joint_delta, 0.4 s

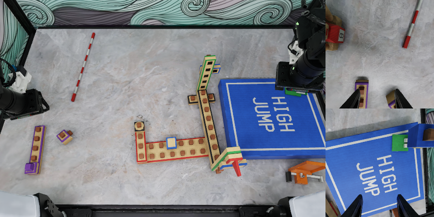R joints -1 95 83 -66 9 8, 342 -345 172, 22 -16 -96, -20 -97 12, 51. L joints 22 92 61 -46 9 8, 315 396 88, 27 -8 -96, 19 -97 14, 51. Camera -3 7 717, 45 0 -89, 0 -100 0

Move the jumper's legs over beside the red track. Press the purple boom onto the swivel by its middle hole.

R401487464629425410501 L527508472416414582501
